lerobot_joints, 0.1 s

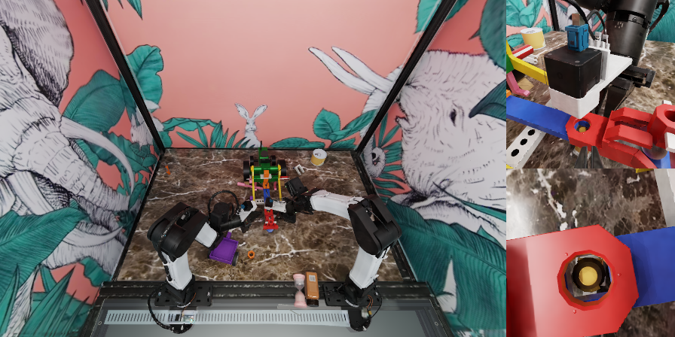R joints 30 106 61 -26 -22 -49, 304 -56 24, 8 49 -87, 99 -14 1, 16. L joints -29 103 23 66 37 11, 283 31 87, 38 -90 -20, -92 -38 -3, 1. Camera -118 71 880, 63 -2 -77, 0 -100 2
{"right_j1.pos": 29.8, "right_j2.pos": 106.0, "right_j3.pos": 61.5, "right_j4.pos": -25.7, "right_j5.pos": -22.4, "right_j6.pos": -48.6, "right_grip.pos": 17, "left_j1.pos": -28.8, "left_j2.pos": 103.3, "left_j3.pos": 22.5, "left_j4.pos": 66.2, "left_j5.pos": 37.1, "left_j6.pos": 11.1, "left_grip.pos": 2}

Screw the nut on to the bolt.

{"right_j1.pos": 29.8, "right_j2.pos": 105.6, "right_j3.pos": 61.6, "right_j4.pos": -25.9, "right_j5.pos": -22.4, "right_j6.pos": -48.7, "right_grip.pos": 0, "left_j1.pos": -28.8, "left_j2.pos": 103.3, "left_j3.pos": 22.5, "left_j4.pos": 66.2, "left_j5.pos": 37.1, "left_j6.pos": 11.1, "left_grip.pos": 2}
